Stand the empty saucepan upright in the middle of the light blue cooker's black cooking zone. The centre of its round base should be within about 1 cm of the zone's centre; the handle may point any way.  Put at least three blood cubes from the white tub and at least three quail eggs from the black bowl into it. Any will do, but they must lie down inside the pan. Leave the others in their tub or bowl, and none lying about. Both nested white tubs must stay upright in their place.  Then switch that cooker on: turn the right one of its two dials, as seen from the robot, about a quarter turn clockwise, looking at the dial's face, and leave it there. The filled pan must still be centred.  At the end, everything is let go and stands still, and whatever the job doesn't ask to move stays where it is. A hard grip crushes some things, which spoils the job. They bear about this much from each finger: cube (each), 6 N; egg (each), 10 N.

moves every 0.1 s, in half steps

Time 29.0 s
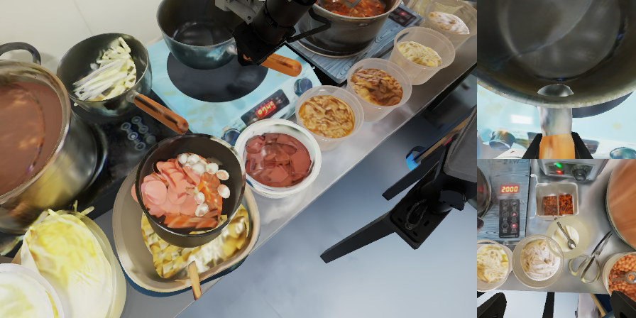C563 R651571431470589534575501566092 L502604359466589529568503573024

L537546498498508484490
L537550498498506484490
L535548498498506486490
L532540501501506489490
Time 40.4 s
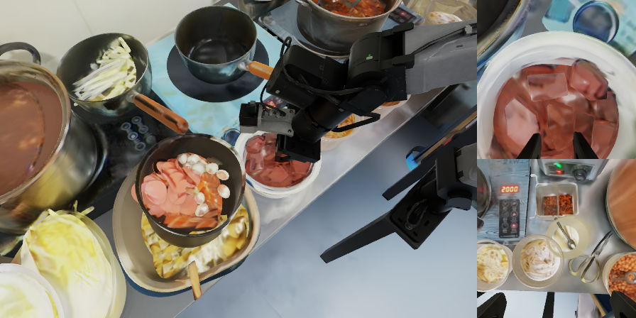C563 R651571431470589534575501566092 L519626317466594504514500599030

L494516502
L494518500
L496520499
L498520501
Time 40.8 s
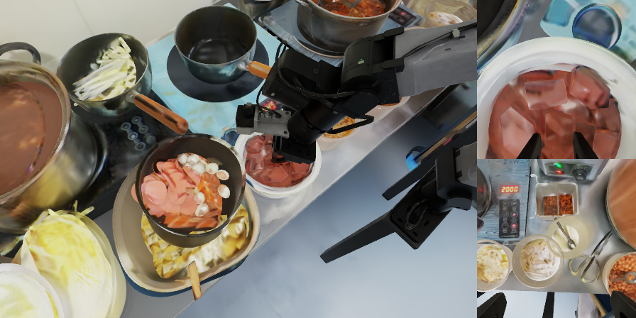C563 R651571431470589534575501566092 L517628318466594505514500599030

L498520501
L498522501
L498522499
L498524499
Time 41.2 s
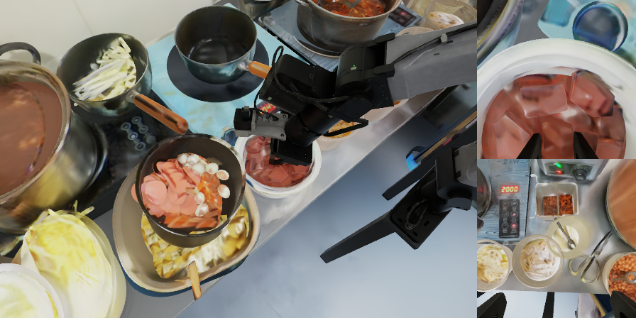C563 R651571431470589534575501566092 L516630318466594505515500599030

L498522499
L498522499
L499516498
L501510498
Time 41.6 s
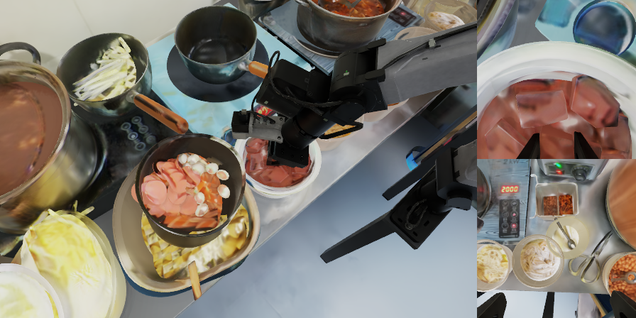C563 R651571431470589534575501566092 L515633318466594505515500599030

L503508497
L505508496
L505508496
L507508496
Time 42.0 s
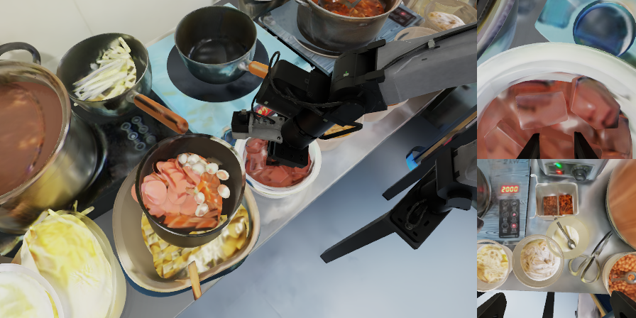C563 R651571431470589534575501566092 L515633318466594505515500599030

L505506496
L503504497
hold
hold
L501502498500500500491
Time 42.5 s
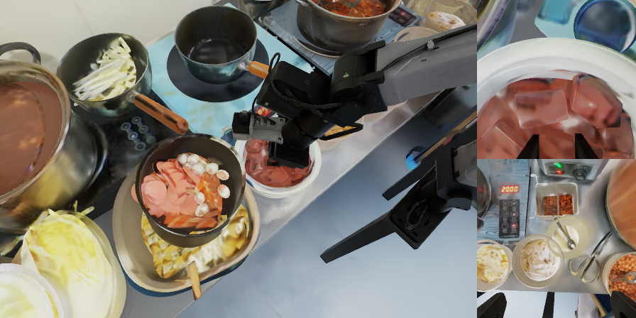C563 R651571431470589534575501566092 L516633318466594505515500599028

L501500498500500500491
L501500498500500500495
hold
hold
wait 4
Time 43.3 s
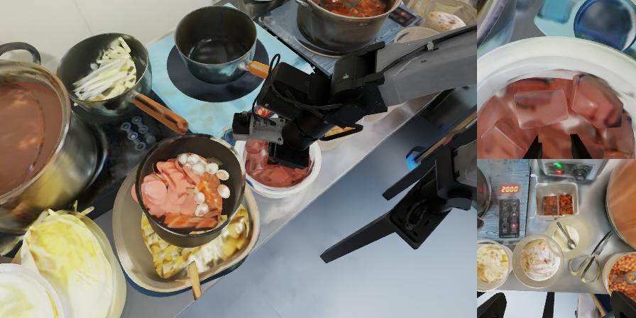C563 R651571431470589534575501566092 L516634318466594505515500599023

hold
L502476499
L502454501
L511422501
L514388504
L490366532503500510500
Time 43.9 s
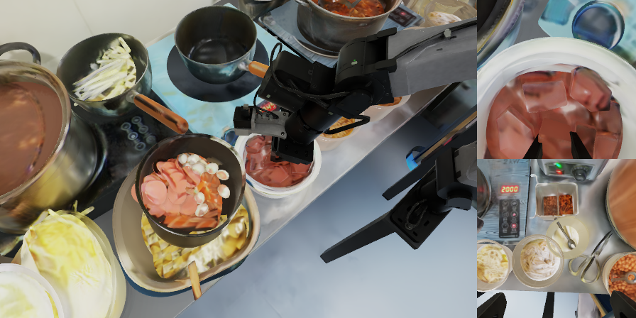C563 R651571431470589534575501566092 L517626318467594505515500599022

L471366560501500512500
L453382582501498512500
L448402594501494510500
L453434582500490506500
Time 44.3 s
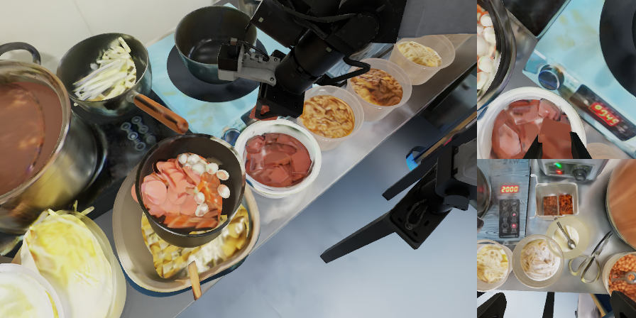C563 R651571431470589534575501566092 L507607332459591509519499598022

L462450569497488505500
L466454564498488507500
L475462545498488507500
L475466551498490509500
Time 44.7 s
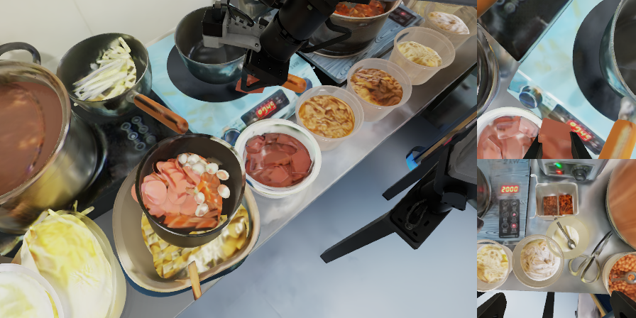C563 R651571431470589534575501566092 L502602341456590509518499598022

L473468558498490509500
L464464577499490513500
L471470560499492511500
L476474561499490513500
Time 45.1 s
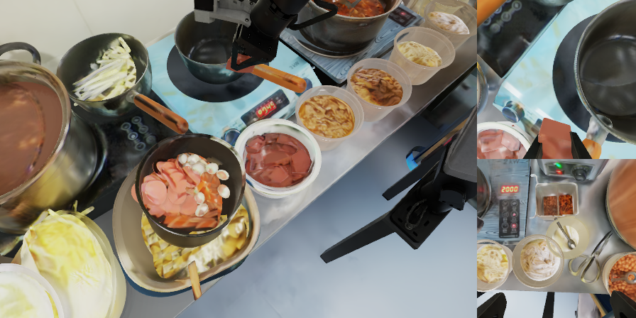C563 R651571431470589534575501566092 L497599352453588509518500598022

L476478563499490513500
L472476577500490515500
L478480567501492512500
L481482556501490512500
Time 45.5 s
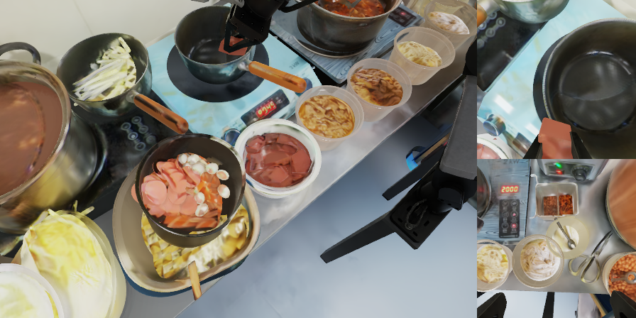C563 R651571431470589534575501566092 L494599363449586509518500598022

L484484544501490510500
L484482544501490512500
L487484543501492510500
L492486536501492510500
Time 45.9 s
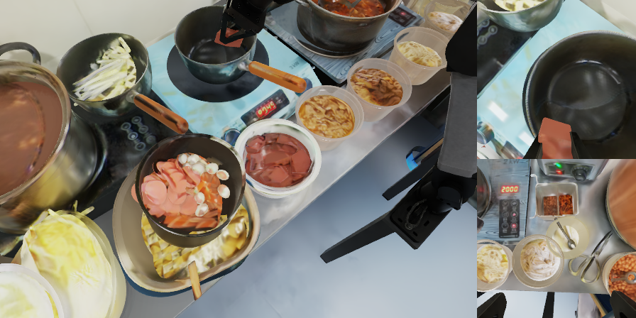C563 R651571431470589534575501566092 L492598368447584509517500599022

L490484530500492508500
L491486526500492508500
L491484527500492508500
L495486526500492508500
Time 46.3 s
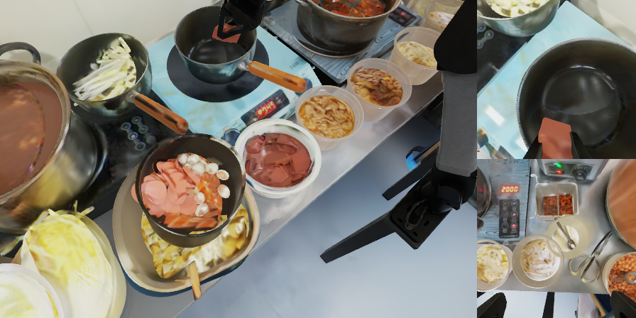C563 R651571431470589534575501566092 L490598371445583508516501599022

L496486528500494508500
L496488522500494508500
L496488516500494506500
L495486512502492506500
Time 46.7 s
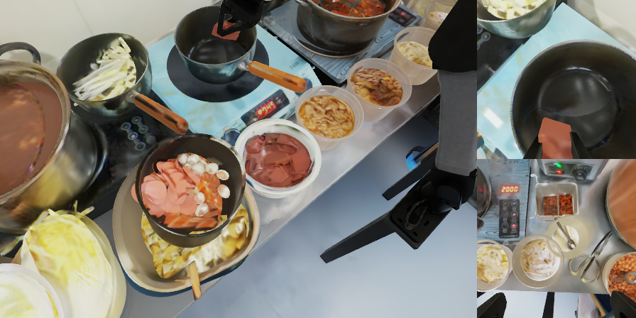C563 R651571431470589534575501566092 L490598373445583508516501599022

L495486512502492506500
L497486511502494506500
L499488511500494506500
L500490508499496504500
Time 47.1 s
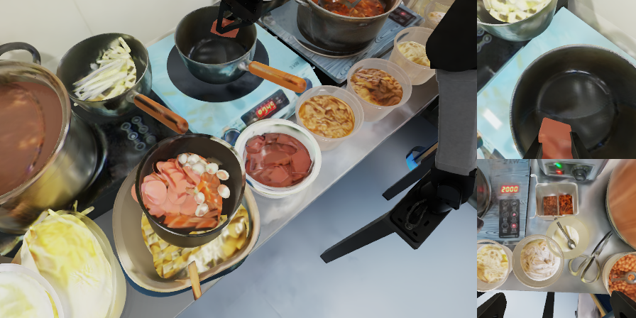C563 R651571431470589534575501566092 L490597374443582508514501599022

L500494506
hold
hold
hold
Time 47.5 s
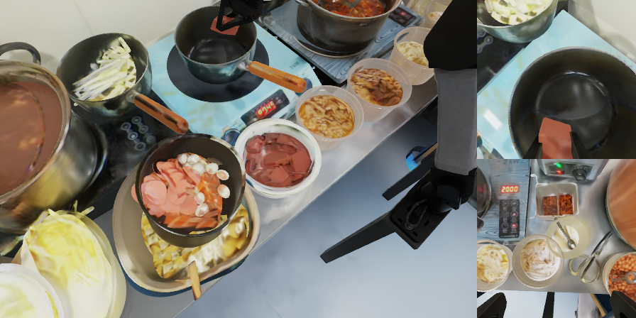C563 R651571431470589534575501566092 L490597375442581507513501599022

hold
hold
L485524506
L472550512
L459572518
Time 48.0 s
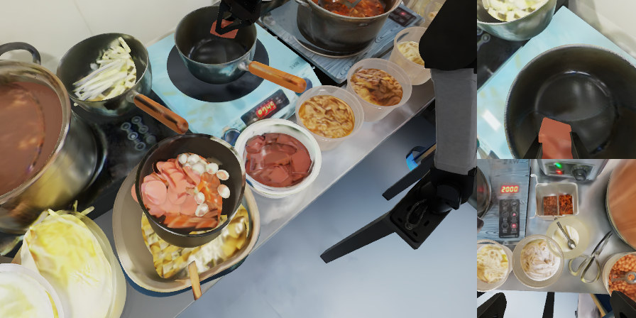C563 R651571431470589534575501566092 L489601375443582506513502599022

L452582522
L452578522
L462558513
L463546509505500505500
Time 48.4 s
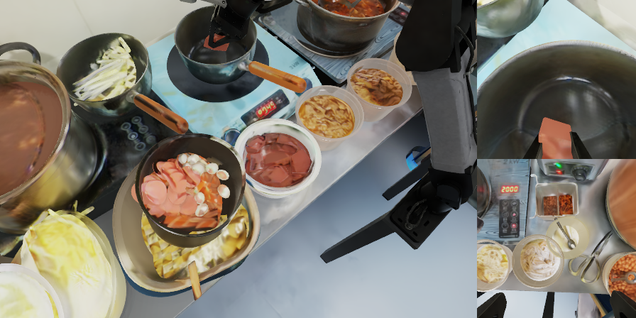C563 R651571431470589534575501566092 L484612379444582505513503599022

L466538506505500505500
L466538504
L470542502
L473538501
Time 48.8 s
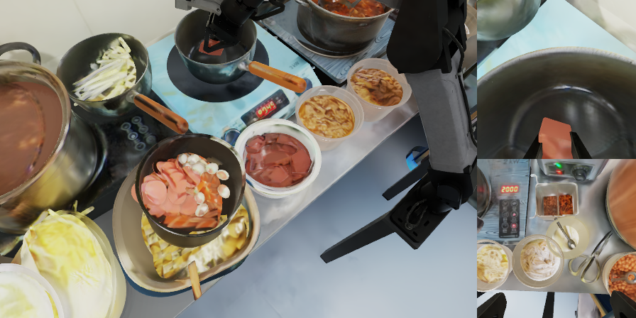C563 R651571431470589534575501566092 L481616380443582505512502599022

L477532500
L478524502
L478522502
L477524500
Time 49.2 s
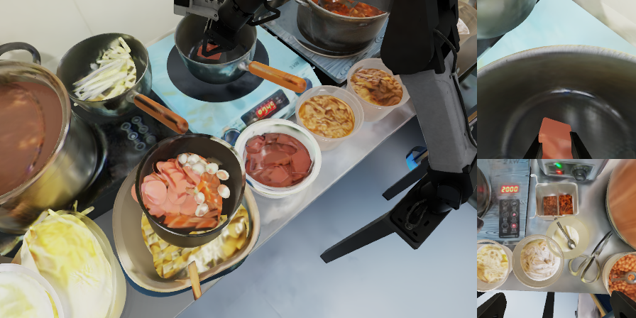C563 R651571431470589534575501566092 L480620381443582505512502599022

L477522500
L479514500
L481506499
L484502501503504503500
